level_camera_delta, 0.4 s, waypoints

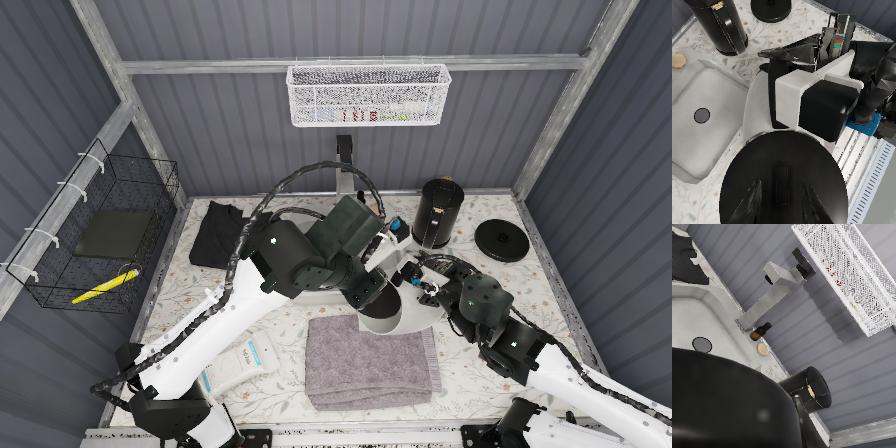R 173 611 422, -37 15 92, 56 -75 35, 15. L 65 545 330, 51 79 33, 55 0 -84, 29. Camera 888, -1 77 64, 100 1 0

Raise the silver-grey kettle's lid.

R500503500499500500485 L497497498501500498501
